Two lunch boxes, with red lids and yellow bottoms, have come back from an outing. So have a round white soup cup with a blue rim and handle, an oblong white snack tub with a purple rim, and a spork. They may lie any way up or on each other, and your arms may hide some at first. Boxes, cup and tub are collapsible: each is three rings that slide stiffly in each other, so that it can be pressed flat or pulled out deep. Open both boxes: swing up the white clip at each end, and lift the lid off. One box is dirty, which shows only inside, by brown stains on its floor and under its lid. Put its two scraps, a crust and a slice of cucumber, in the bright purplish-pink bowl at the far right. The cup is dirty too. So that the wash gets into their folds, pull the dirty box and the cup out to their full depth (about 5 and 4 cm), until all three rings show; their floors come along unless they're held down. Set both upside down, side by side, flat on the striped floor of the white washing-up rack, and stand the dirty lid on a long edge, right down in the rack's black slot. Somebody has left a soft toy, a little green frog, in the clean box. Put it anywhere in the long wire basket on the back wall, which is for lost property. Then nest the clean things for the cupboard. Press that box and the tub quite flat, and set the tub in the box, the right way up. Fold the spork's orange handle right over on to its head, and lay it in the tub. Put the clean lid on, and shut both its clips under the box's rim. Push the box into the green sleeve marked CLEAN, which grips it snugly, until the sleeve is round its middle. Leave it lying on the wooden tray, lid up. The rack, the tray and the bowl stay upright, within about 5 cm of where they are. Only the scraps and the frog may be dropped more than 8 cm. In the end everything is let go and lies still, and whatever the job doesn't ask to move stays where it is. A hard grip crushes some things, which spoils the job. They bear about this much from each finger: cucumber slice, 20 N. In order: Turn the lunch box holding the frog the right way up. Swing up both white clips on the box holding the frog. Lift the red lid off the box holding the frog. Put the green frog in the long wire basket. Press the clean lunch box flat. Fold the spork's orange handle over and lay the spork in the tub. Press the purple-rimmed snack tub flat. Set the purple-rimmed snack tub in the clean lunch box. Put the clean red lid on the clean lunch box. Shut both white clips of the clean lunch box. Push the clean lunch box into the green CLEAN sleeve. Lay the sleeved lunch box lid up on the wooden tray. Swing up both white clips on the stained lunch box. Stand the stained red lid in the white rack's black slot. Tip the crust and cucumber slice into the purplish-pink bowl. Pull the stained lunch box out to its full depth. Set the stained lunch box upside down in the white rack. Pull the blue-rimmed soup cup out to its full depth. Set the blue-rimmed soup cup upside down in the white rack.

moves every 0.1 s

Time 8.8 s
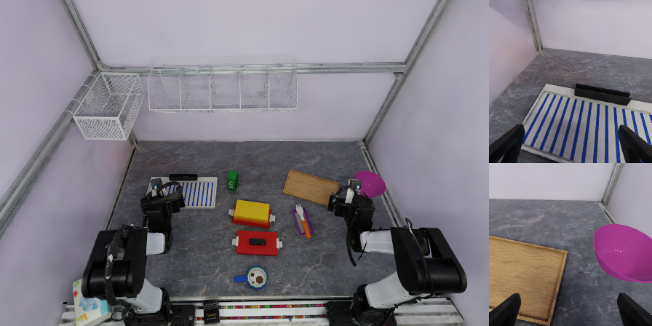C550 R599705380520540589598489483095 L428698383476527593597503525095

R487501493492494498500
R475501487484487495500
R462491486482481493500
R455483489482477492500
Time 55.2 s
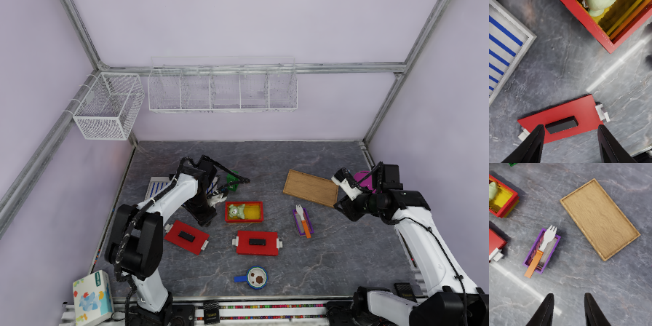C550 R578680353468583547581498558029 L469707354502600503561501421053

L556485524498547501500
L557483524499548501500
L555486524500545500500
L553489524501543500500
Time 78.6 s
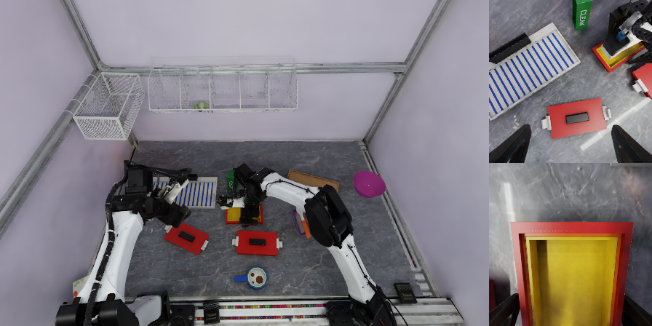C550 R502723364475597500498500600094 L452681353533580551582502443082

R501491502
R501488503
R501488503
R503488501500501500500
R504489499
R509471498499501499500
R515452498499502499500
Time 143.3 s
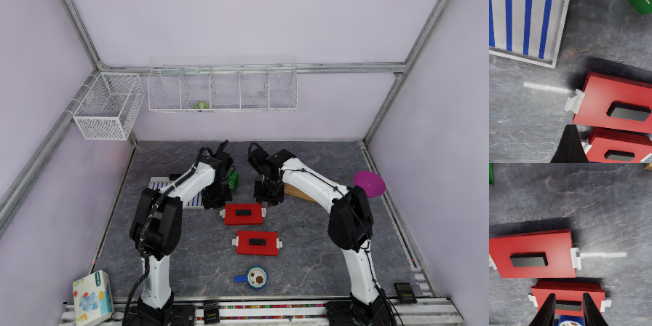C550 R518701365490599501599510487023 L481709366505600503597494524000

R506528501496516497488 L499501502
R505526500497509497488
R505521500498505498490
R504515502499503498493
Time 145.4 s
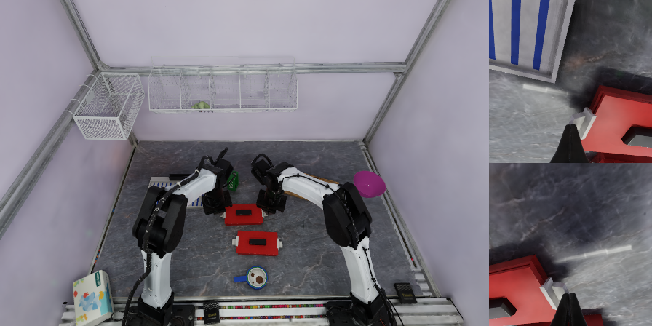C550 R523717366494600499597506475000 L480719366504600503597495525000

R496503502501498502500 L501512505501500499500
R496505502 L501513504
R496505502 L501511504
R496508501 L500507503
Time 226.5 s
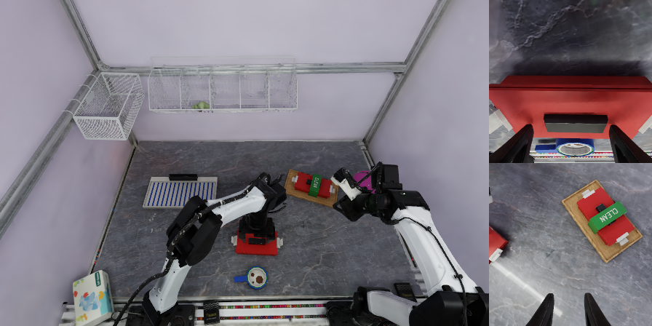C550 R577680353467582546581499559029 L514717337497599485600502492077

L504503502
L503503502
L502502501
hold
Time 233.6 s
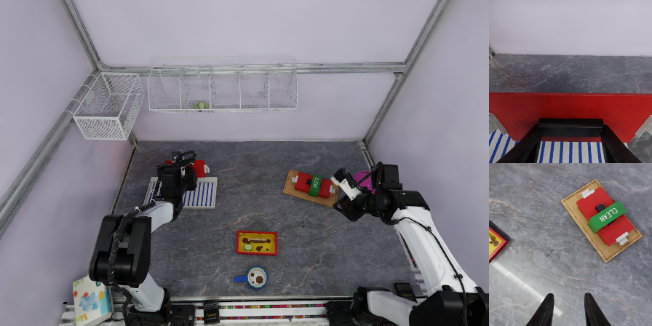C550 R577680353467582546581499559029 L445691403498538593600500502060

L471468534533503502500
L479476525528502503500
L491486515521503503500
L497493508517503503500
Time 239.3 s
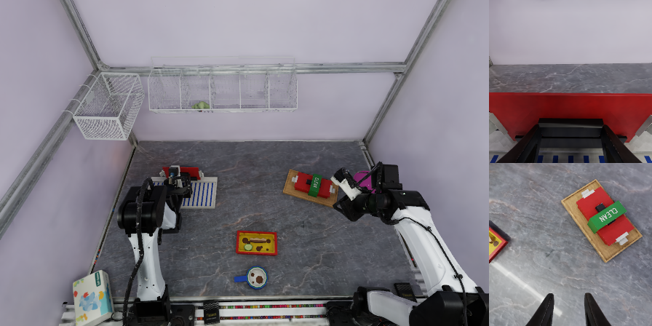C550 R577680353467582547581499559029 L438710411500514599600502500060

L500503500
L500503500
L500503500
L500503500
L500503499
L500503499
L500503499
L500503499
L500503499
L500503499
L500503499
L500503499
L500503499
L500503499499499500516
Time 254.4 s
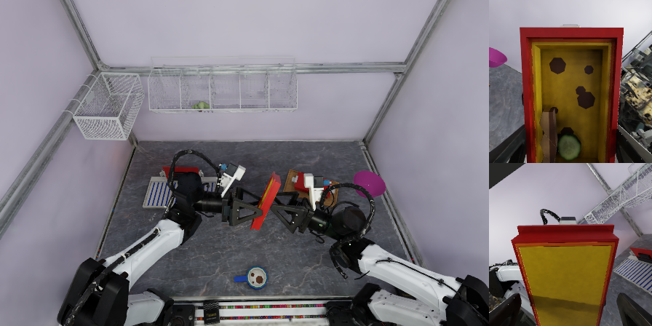C550 R518641334408477532512562577094 L516644333600495492491439422083

R494495504
R493494504
R493494504
R493494504
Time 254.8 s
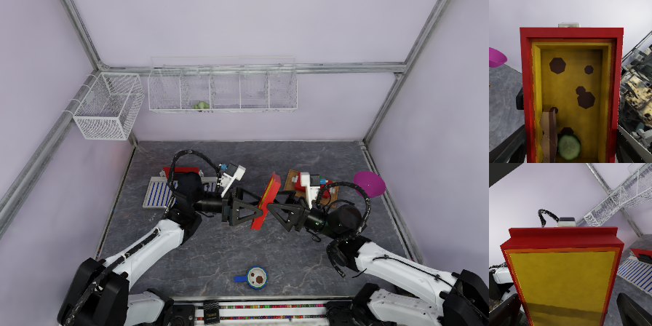C550 R516640335408477533512563577094 L516644333600495492491439422083

R496494503
R498495502
R499495501
R499496501
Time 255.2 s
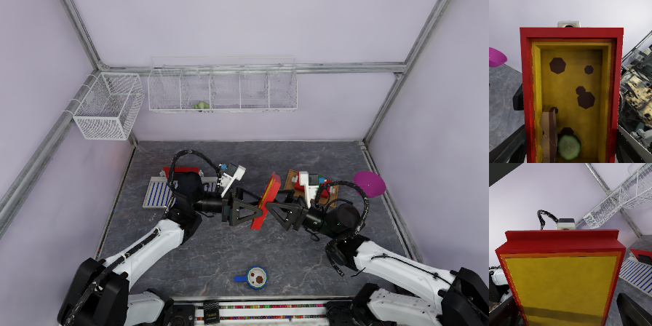C550 R515640335408477533512563577094 L516644333600495492491438422083

R499495500
R499495501
R499496500
R500497500
hold
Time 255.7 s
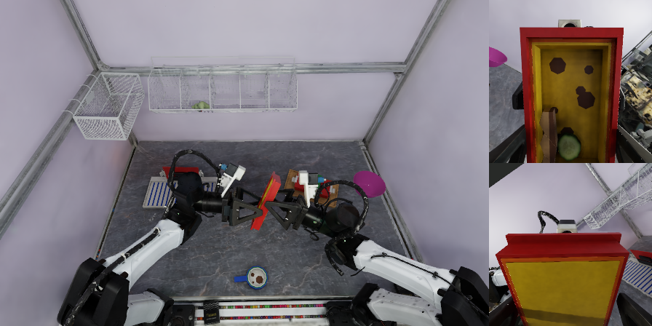C550 R515640336409477533512562577094 L516644333600495492491438422083

R501498499
R501498499
R501498499
hold
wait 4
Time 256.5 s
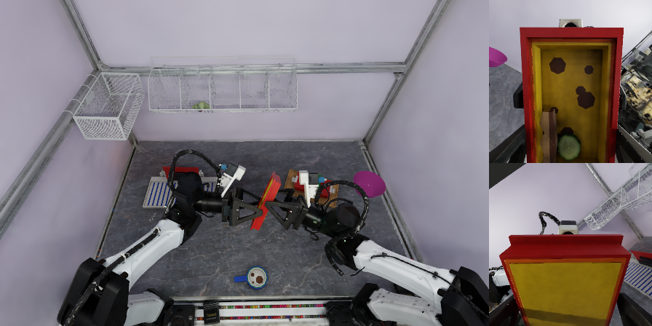C550 R515639335409476533512562578094 L516644333600495492491438422083

R500500500500499500491
R500500500500499500491
R500500500500499499482
R500501500500499499482
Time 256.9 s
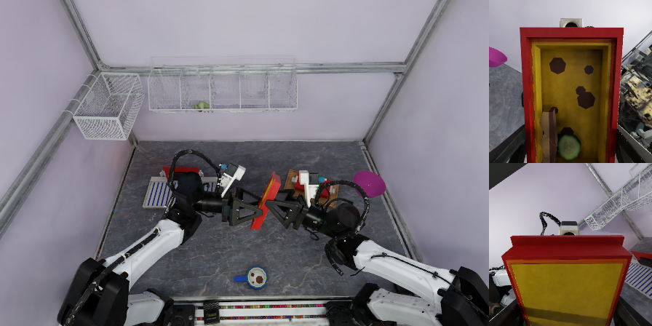C550 R515639335409476533512562578079 L516644333600495492491438422083

R500501500499499499482
R499501500499499499482
R499501499499499499491
R499501499499499499491
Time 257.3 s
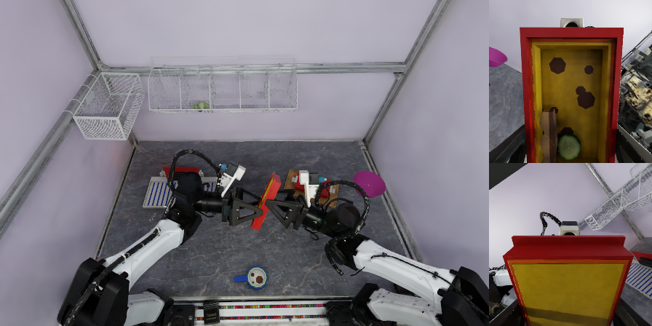C550 R515639335409476533512562578078 L516644333600495492491438422083

R499501499499499499491
hold
R499502499
R499502499
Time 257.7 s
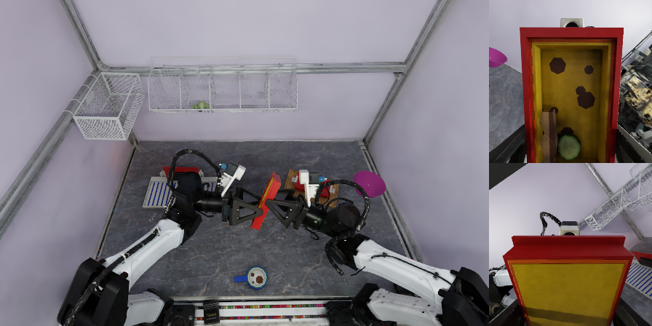C550 R515638335409476533512562578078 L516644333600495492491438422083

R499502500
R499502500
R499502500
R499502500
R500502500
R500502500
R500503500
R499502499
R499502500
R500502500
R500502500
R500502500
R500502500
R500502500
R499502499
R500502500 L500501500500500500514
R500502500 L500501500500500500512
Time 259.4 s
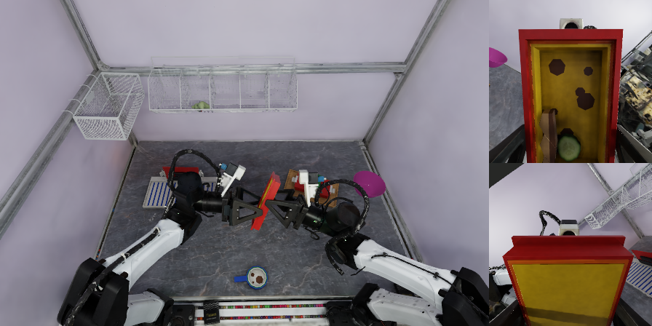C550 R514640335408478532512563577078 L516644333600495492491439422089

L500501500500500500509
R502494502503502503490
R503492502504503504490
R503491502504503504490
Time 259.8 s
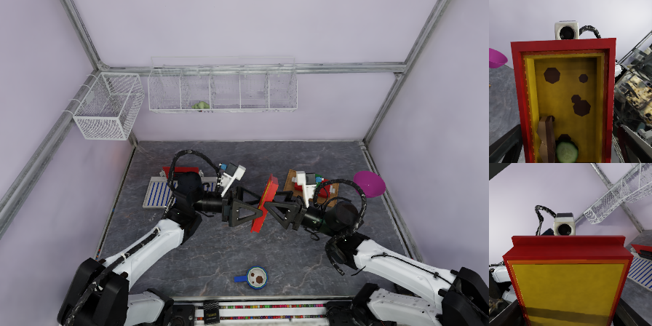C550 R514641335407480531512563576078 L516644333600495492491439421094

R503492501503502503490
R503495502502502503490
R502497502 L500501499
L500501498
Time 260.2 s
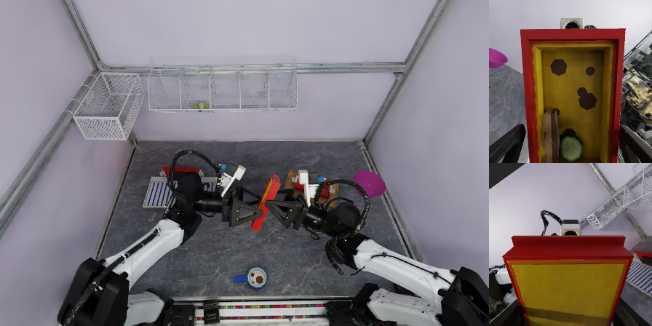C550 R515638335408476531510561578078 L516644333600495492491439421094

R500502501 L490497502499501501492
R500503501 L479493507499501501492
R500503501 L482490509499500501484
L490486509499499500484
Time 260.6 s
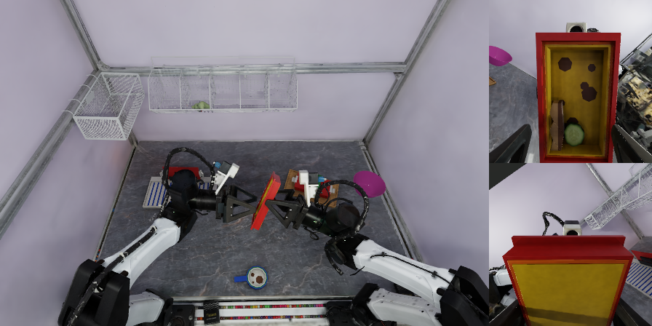C550 R515639336409476533511562577078 L512645336600496494493438422078

L500483505500501500484
L502483505500501500484
L503485506499501500484
L504488506499501500484
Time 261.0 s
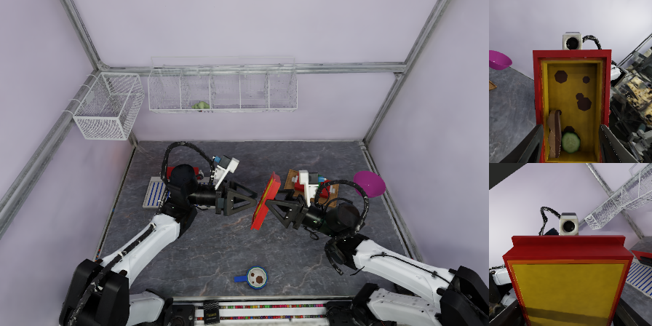C550 R515639336409476533511562577078 L512641337600496493492439421054

L506489506499500500484
L507488506499499500484
L516491501500499500484
L525495497500499500484
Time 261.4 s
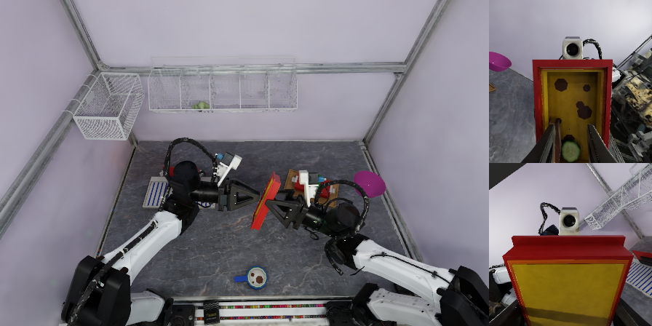C550 R515639335408476532511562577078 L515639337600496493491438422029

L521498498500499500484
L516498500501498500484
L513497502501497499487
L514497500502498499490
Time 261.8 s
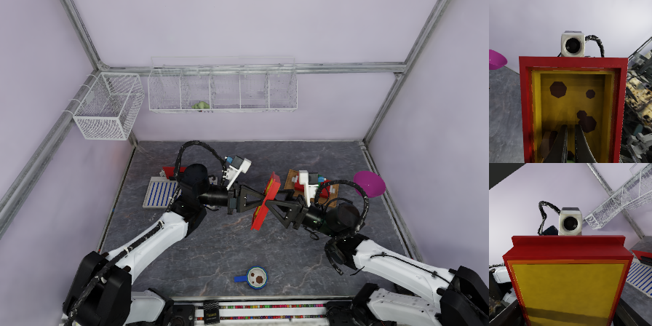C550 R515639335408476532511562578078 L520641336600496493492437423005

L516497499502498499493
L516497498
L517498495
L516498495
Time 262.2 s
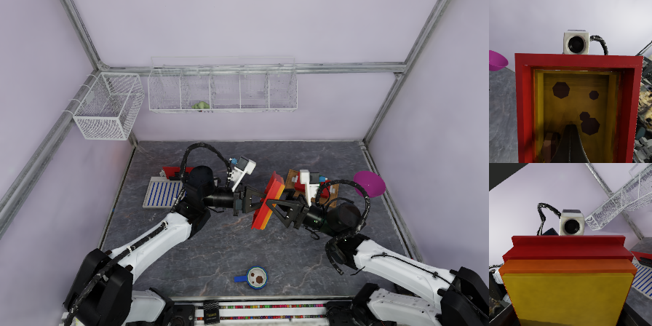C550 R515639336409476533511562578078 L523641336600496495493437423000

R499502500 L514498495
L514498495
L514498495
L513498495
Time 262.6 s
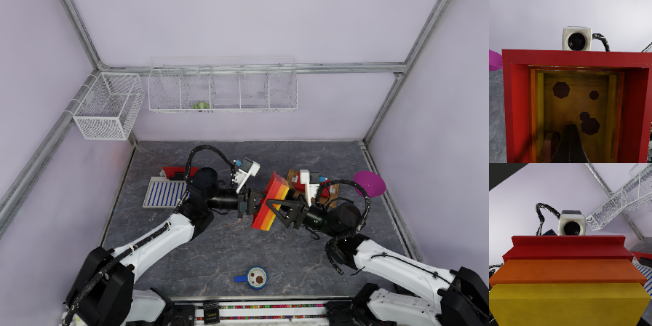C550 R515639336409476533511562578078 L526642335600496495494437423000

L510497496502502499500
L508497496
L506497497
L506497497
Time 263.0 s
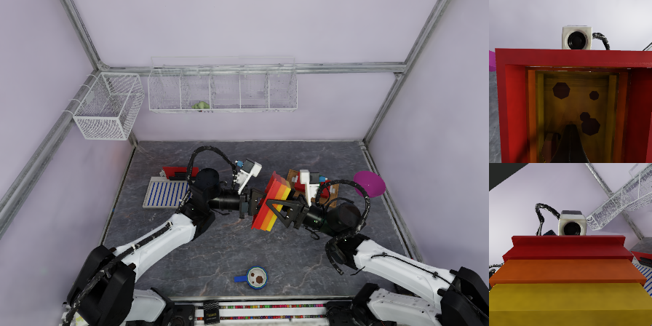C550 R515639336409476533511562578078 L527642335600496495493437422000

L506497497
L506497496
L505497497
L503496497
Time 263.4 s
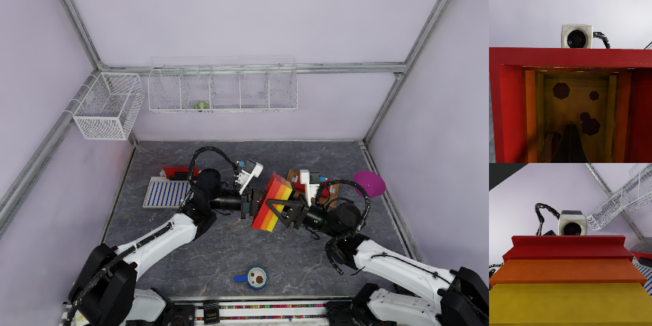C550 R515639336409476533511562578078 L528642334600496494493437422000

L502496498
L502496498
L502496498
L502496498
R499502500500500499490 L483492502501503500500
R498503501 L465487505501504500500
R521502510503509497490 L449486512500503501500
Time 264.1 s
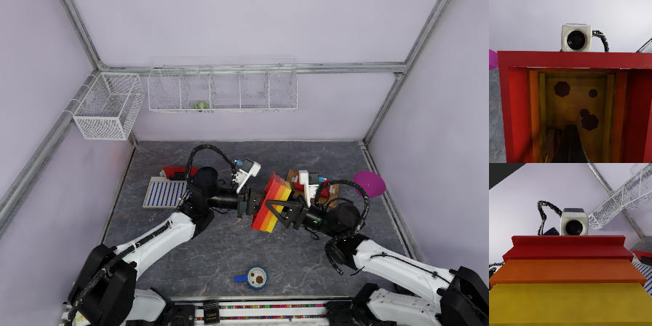C550 R515639335408477532511562577078 L524642336600496492492437423000

R544500520507518496490 L440485517499501501500
R564497526511525495490 L452490509499500504500
R571497528513528494490 L467498501498499507500
R569502527513527492490 L477503495499499508500
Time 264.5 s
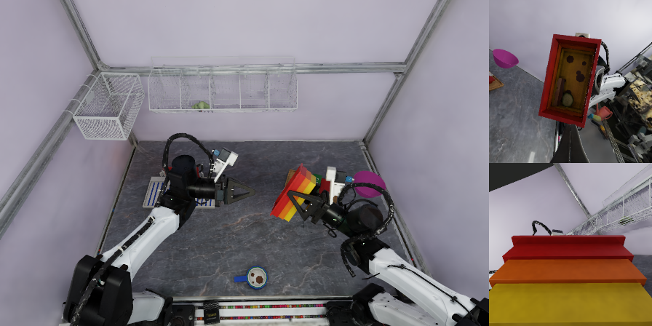C550 R534637343418474552533553578078 L511640341600500495496437423000

R567507527511526490490 L479507494499497509500
R566509526510525489490 L478511497499496509500
R565508525510525489490 L477512498500495509500
R565508523511525488490 L475514498501494511500
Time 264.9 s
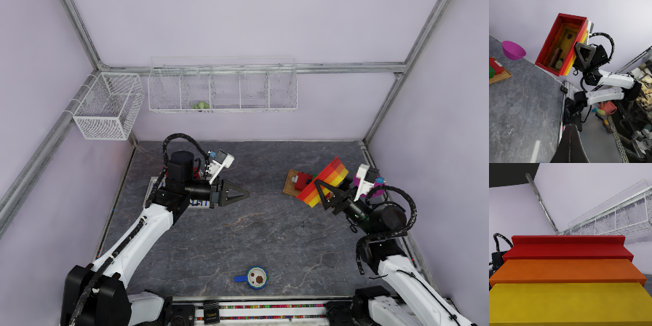C550 R556639354435476572559542569078 L506643341600508498504437423000

R565508523511525488490 L473514498501493512500
R566506523512525487490 L471515499502492514500
R566504523512525486490 L469518499502491515500
R566505522511526485490 L462526501502489520500
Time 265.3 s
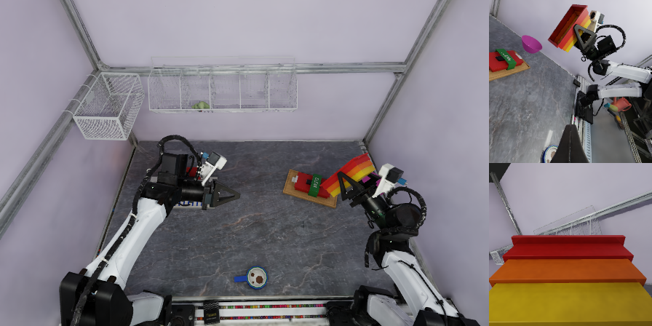C550 R578644364454478586580531551078 L500647343598521506517442421000

R566504522511526485490 L455532502503487524500
R567501521512527484490 L444539506504484531500
R569500522511528483490 L436545509505481536500
R572497522511529483490 L430547511505479539500
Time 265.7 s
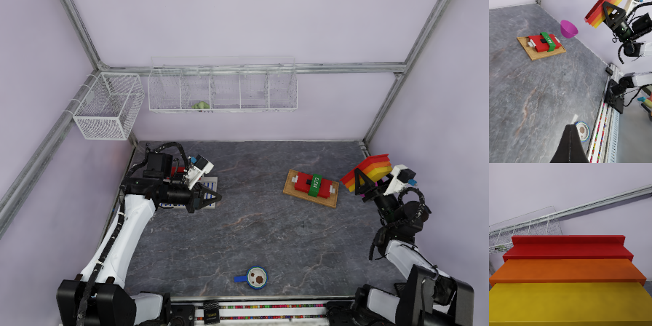C550 R598654373475482595594520529078 L485658348585546524546456423000

R574492522512530482490 L427546511506478540500
R574496523510529482490 L427543509506479539500
R574501523507529482490 L428543507505478537500
R558513519500522486490 L433544504503479534500
